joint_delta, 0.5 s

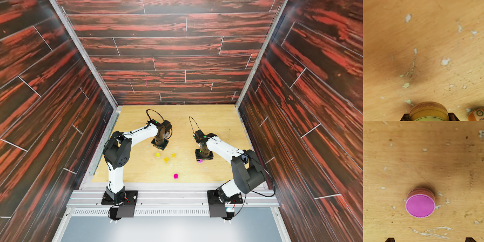R joints 27 87 53 -56 0 21, 214 -195 60, -1 -1 -100, 11 -99 1, 56. L joints -36 117 87 -63 0 -11, 299 90 49, -5 3 -100, -42 -91 0, 31. Camera -112 -56 884, 62 0 -79, 0 -100 0

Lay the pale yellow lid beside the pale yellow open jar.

R500500500500500500499 L509484447560498350487
